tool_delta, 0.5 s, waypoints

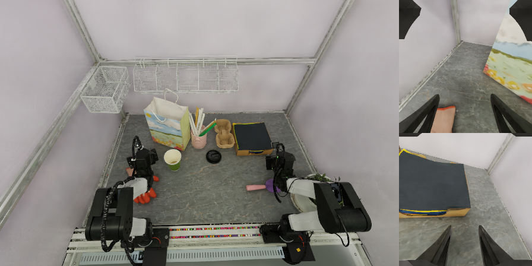R 400 799 486, 19 48 86, 96 -27 -7, 48. L -301 764 480, -40 39 83, 91 4 41, 92. Camera 875, 0 78 63, 100 0 0

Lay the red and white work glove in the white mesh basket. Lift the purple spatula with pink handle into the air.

R479481446537465439501 L474470466502446502500
